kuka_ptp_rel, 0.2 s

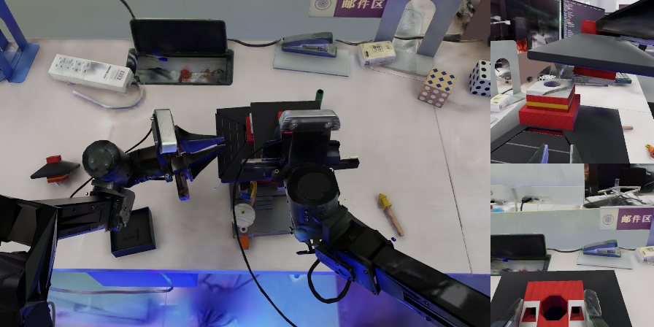R joints 47 85 58 15 40 12, 389 -71 274, 98 9 -17, 7 -99 -8, 39. L joints -13 116 55 78 62 -12, 405 49 198, 23 -96 12, -97 -24 -1, 18. Camera 0 -2 862, 48 1 -88, -1 -100 -1

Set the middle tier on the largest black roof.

R: PTP_REL {A1 -0.20, A2 1.24, A3 -0.98, A4 3.85, A5 -0.35, A6 0.76}
R: GRIP(27.3)
L: PTP_REL {A1 0.00, A2 0.07, A3 0.04, A4 0.00, A5 -0.09, A6 0.03}
L: GRIP(17.3)
